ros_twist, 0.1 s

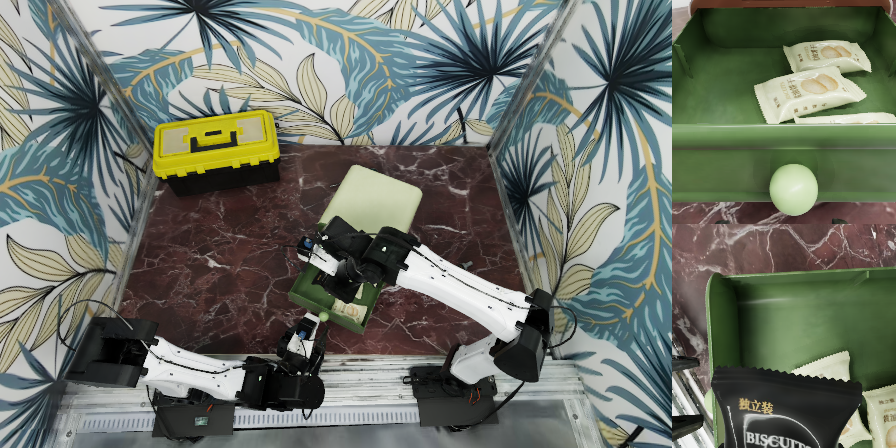R 183 -22 209, 16 33 -93, 87 -49 -2, 38. L 111 23 112, 84 -42 -36, -45 -89 -1, 44. Camera -111 -10 962, 50 -2 -86, -3 -100 1

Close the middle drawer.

right_twist: {linear: {x: -0.053, y: -0.105, z: 0.082}, angular: {x: 0.29, y: -0.17, z: 0.03}}
right_gripper: {position: 0.035}
left_twist: {linear: {x: 0.051, y: -0.031, z: 0.000}, angular: {x: 0.00, y: 0.00, z: 0.00}}
left_gripper: {position: 0.043}
